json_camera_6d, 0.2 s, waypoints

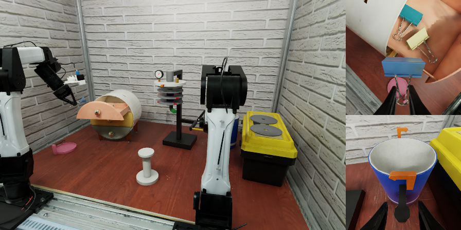R 219 61 859, 42 14 90, 89 15 -44, 45. L -465 -59 875, 46 74 50, 51 24 -83, 19. Camera 462, 0 -95 -32
{"right": {"position": [0.219, 0.061, 0.859], "rotation": [0.194, -0.979, 0.061, 0.887, 0.148, -0.438], "gripper": 0.045}, "left": {"position": [-0.465, -0.059, 0.875], "rotation": [0.729, -0.633, 0.260, 0.506, 0.242, -0.828], "gripper": 0.019}}

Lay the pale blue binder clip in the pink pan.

{"right": {"position": [0.219, 0.061, 0.859], "rotation": [0.194, -0.979, 0.062, 0.886, 0.148, -0.438], "gripper": 0.045}, "left": {"position": [-0.486, -0.050, 0.886], "rotation": [0.660, -0.668, 0.343, 0.612, 0.214, -0.761], "gripper": 0.000}}
